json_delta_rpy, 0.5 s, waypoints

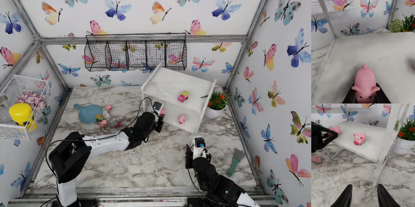R 208 -228 184, 94 9 -34, 10 -100 0, 38. L 390 -91 177, 80 -49 -34, -53 -85 -2, 24. Camera -122 -61 893, 63 -1 -77, -1 -100 0

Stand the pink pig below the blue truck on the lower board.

{"right": {"grip": 0.42}, "left": {"position": {"x": 4.7, "y": 1.1, "z": -1.9}, "rotation": {"roll": -0.5, "pitch": -0.4, "yaw": 0.3}, "grip": 0.23}}
